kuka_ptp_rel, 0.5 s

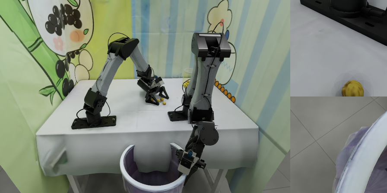R joints 168 105 18 38 21 18, -295 -104 -45, -53 48 -70, 64 77 5, 18. L joints -44 133 78 -51 68 106, 146 -129 12, -72 -60 -35, -64 77 1, 92. Camera -584 57 457, 87 -10 -49, -12 -99 0

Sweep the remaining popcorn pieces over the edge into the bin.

R: GRIP(0.0)
L: PTP_REL {A1 -2.05, A2 -2.57, A3 -5.46, A4 2.48, A5 0.38, A6 0.29}
L: GRIP(56.0)
